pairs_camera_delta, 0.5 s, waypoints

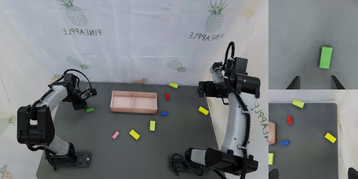R 346 8 736, 0 9 100, 100 4 0, 94. L -296 89 953, 21 40 89, 42 79 -45, 42. Camera 926, 2 -52 -85

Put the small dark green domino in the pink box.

L: position x=+12 y=+20 z=+16 rotation rx=-2.4 ry=+3.3 rz=+5.0 grip=-1
